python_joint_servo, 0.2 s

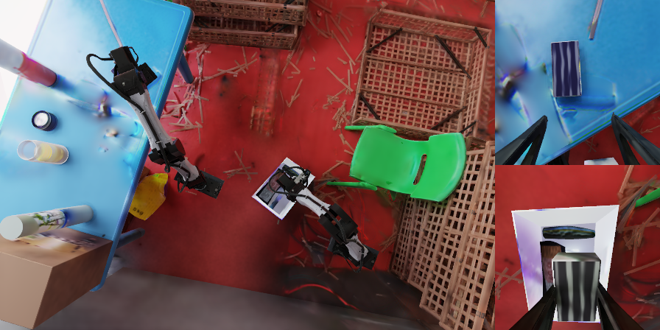R joints 69 139 81 -32 13 82, 178 -34 152, 20 -6 -98, -23 -97 1, 48. L joints 47 110 132 -86 -9 -15, 269 726 568, 18 43 -88, 91 -42 -2, 85. Camera 91 190 1558, 6 3 -100, 41 -91 0
right.servo_j([1.205, 2.418, 1.413, -0.559, 0.227, 1.440])
right.gripper.move(0.048)
left.servo_j([0.821, 1.920, 2.298, -1.495, -0.151, -0.268])
left.gripper.move(0.085)

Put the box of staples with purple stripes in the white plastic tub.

right.gripper.move(0.005)
left.servo_j([0.879, 2.017, 2.450, -1.521, -0.120, -0.231])
